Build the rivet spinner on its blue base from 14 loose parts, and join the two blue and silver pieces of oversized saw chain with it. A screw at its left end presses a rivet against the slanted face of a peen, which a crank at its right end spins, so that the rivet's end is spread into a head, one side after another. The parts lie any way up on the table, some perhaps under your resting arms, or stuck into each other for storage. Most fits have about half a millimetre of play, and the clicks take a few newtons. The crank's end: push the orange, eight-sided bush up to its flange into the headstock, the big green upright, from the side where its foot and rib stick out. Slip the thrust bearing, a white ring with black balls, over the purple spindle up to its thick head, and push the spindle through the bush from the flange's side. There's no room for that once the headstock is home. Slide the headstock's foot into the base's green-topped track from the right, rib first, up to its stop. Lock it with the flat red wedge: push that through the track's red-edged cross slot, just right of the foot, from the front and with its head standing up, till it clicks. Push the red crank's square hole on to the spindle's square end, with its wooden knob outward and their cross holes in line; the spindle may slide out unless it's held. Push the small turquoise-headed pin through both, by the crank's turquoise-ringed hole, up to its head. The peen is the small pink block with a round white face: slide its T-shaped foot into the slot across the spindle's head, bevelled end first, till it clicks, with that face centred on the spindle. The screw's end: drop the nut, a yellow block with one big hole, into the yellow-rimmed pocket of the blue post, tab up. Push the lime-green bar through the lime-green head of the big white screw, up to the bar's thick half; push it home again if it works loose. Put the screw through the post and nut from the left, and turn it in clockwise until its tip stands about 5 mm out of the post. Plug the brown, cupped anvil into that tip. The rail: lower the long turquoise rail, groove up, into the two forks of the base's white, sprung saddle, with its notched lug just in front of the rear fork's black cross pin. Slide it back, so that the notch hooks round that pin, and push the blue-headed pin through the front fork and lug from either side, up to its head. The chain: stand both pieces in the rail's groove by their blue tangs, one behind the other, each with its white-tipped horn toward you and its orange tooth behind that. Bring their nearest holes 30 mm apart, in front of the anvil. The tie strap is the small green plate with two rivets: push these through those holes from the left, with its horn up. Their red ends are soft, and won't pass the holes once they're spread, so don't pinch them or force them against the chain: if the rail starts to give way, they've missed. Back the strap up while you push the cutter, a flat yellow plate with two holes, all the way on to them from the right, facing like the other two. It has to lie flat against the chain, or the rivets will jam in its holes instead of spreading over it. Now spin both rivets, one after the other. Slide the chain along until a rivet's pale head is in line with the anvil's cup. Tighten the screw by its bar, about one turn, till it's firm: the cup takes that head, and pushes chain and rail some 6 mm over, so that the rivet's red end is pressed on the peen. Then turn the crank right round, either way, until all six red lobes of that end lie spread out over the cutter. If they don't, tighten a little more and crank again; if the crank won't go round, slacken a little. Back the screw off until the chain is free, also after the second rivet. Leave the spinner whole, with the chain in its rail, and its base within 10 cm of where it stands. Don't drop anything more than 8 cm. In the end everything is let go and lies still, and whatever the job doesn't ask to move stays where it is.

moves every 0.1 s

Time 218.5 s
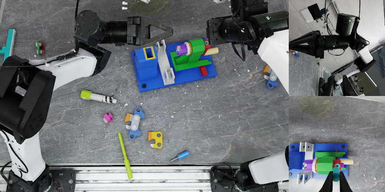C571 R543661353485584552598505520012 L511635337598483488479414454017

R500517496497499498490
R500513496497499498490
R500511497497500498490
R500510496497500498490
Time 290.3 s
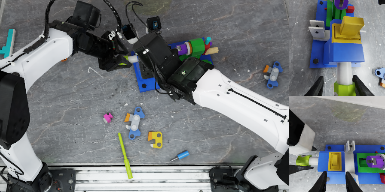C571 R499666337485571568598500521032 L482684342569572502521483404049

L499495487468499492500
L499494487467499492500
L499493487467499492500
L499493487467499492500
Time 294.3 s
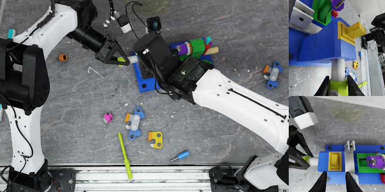C571 R499666337485571568598500521032 L482682339578554469518433428030

L510501506525501506500
L509502506526501505500
L509502506526501504500
L508502506526501504500
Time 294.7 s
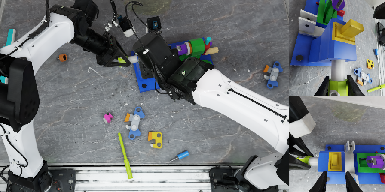C571 R499666337485571568598500521032 L482682340574566485522455413030

L508502506526501504500
L508501506526501504500
L508501507526501504500
L508501507526501504500
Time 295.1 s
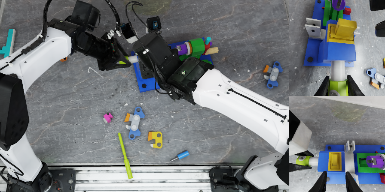C571 R499666337485571568598500521032 L482682340569572503524481405030

L508501507526501504500
L507501506526502504500
L507501506519502502500
L507501505512502501500
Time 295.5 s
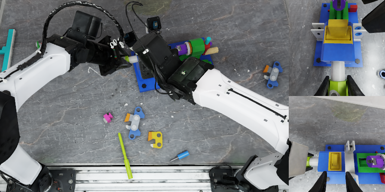C571 R499666337485571568598500521032 L482682340566573519524503403030

L507501505506502499500
L507501504504503499500
L507500504504503498500
L507500504503503498500
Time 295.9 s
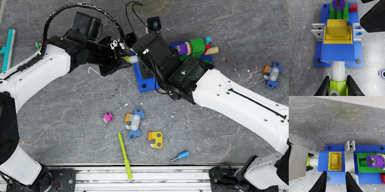C571 R499666337485571568598500521032 L482682340565573520524505403030

L507500503503502498500
L506500504502502498500
L506500504502501498500
L506500504502501499520
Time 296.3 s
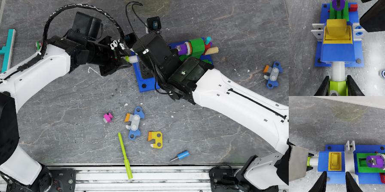C571 R499666337485571568598500521032 L482682340565573520523506403033

L506500504502501499520
L506500503501502498512
L503500502
L502498501
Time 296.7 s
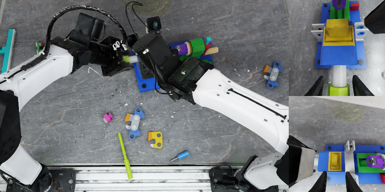C571 R499666337485571568598500521032 L483684341565573521523507403049

L502496500
L502495500493502495500
L502496500486502493500
L500497499479501492500
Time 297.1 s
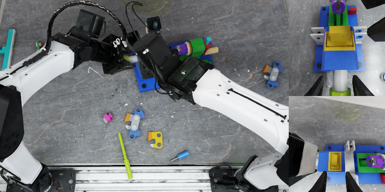C571 R499666337485571568598500521032 L485683342568571516521501402049

L497499495474501493500
L497500490471501493500
L498499489470500494500
L498498489469500494500
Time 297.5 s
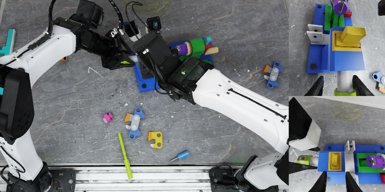C571 R499666337485571568598500521032 L485684343573569498519477405049

L497497489469500494500
L497496488469500494500
L496495488469499494500
L496494488469499494500
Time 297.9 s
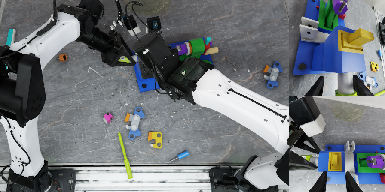C571 R499666337485571568598500521032 L485684342576562480517451414049

L495493489469500494500
L495493489469500494500
L495492490470500494500
L494492490477499496494
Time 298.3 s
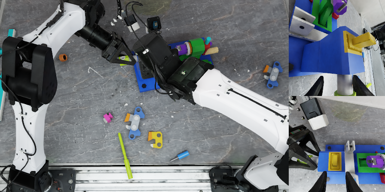C571 R499666337485571568598500521032 L486684341578551464513430430048

L494492492485499497494
L493493494491498499488
L494495496494499500492
L495496496494499500500
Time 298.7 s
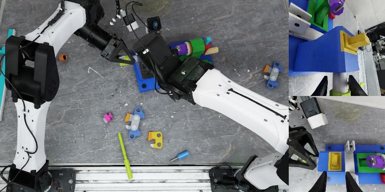C571 R499666337485571568598500521032 L486682340579547461512426434036

L494498497496499500500
L495499497496499501500
L497500497496499501500
L499500497
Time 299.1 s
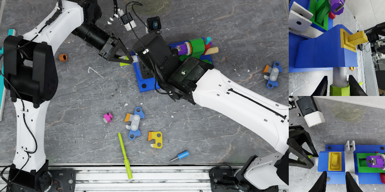C571 R499666337485571568598500521032 L484682341580546461513424436036

L500501497
L501501497498500500494
L501501498499500500494
L501501498499500500492
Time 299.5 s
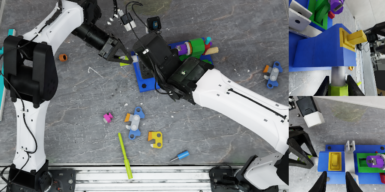C571 R499666337485571568598500521032 L484682340580546461513423437030

L501502499500500500495
L501502499500500500495
hold
L500501500500500501504
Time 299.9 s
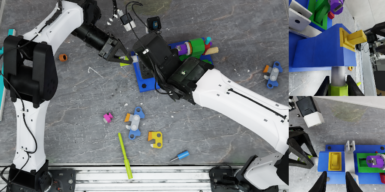C571 R499666337485571568598500521032 L484682340580545461513423438030

hold
hold
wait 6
L504501502509501501500
L508501504515501502500
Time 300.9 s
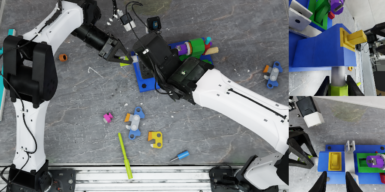C571 R499666337485571568598500521032 L484682340581545462513423437030

L508501505516501502500
L510501507522502502500
L512502507525502503500
L512501507530502504500
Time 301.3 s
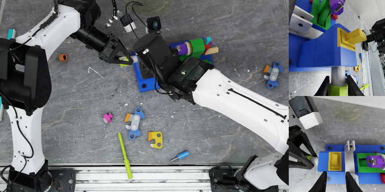C571 R499666337485571568598500521032 L484682340579553470516434427030

L512501508532502505500
L512501508533503505500
L512501508532503505500
L512501508532503505500
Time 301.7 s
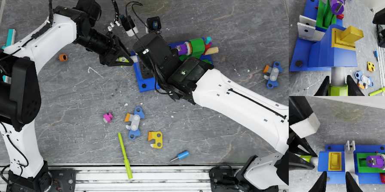C571 R499666337485571568598500521032 L484682340576564485520456413030

L512501508533503505500
L512501508533503505500
L512501508533502505500
L512500508532502505500
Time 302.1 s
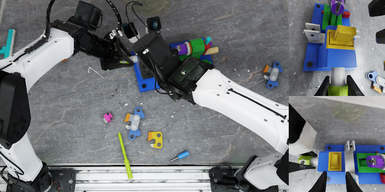C571 R499666337485571568598500521032 L484682341572570503522482404030

L512500509532503505500
L512500508524503503500
L512500508518504502500
L512500507512504500500
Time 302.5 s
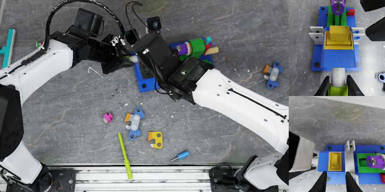C571 R499666337485571568598500521032 L484682341569571514522497403030

L512500507510504500500
L512499507510504500500
L512499506510504499500
L512499507510504499500
L512499506510504499500
L512499506510504499520
L512499506510504499520
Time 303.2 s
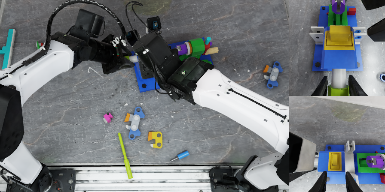C571 R499666337485571568598500521032 L485683341568572516522501402042

L511498506509504499513
L506495505506502498500
L501495504503501498500
L500496501
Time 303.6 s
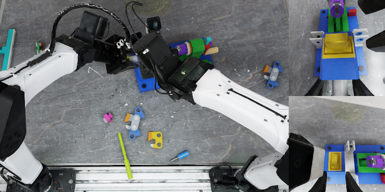C571 R499666337485571568598500521032 L487683342568571518519507402049

L500496501492502497500
L501496500484502495500
L502495499476503493500
L502494496473504492500
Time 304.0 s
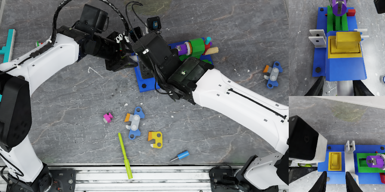C571 R499666337485571568598500521032 L487684343570571508518493402049

L503493492471503492500
L502491493471502492500
L502489493471501491500
L502488494471501491500
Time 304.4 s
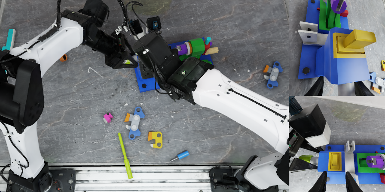C571 R499666337485571568598500521032 L488686342572568487516465408049

L501486494471500491500
L501486495472500491500
L501485496472500490500
L501486496471500490500
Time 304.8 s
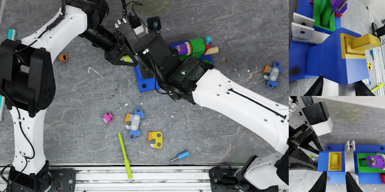C571 R499666337485571568598500521032 L488685342575559469513442420051

L501487495477499491494
L501489495485498492494
L502491494490498493494
L502491495491498493504
